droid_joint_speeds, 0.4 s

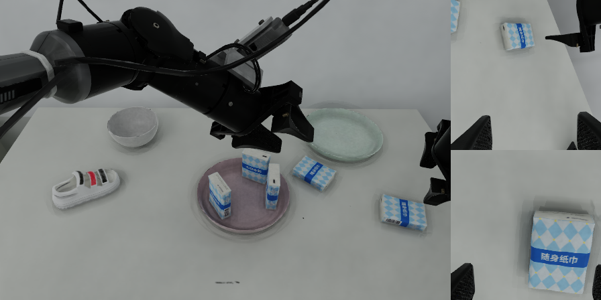R joints -7 106 -76 -1 58 100, 379 -331 94, 14 -4 -99, -95 27 -15, 75. L joints -32 105 -87 -51 53 14, 333 -58 236, 7 -78 -63, -37 -60 70, 54. Camera 15 26 527, 71 0 -70, 0 -100 0

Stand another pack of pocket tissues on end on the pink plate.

[0.00, 0.01, -0.02, 0.01, 0.02, -0.01, 0.19, 0.00, -0.01, 0.02, -0.01, -0.02, 0.01, 0.44]
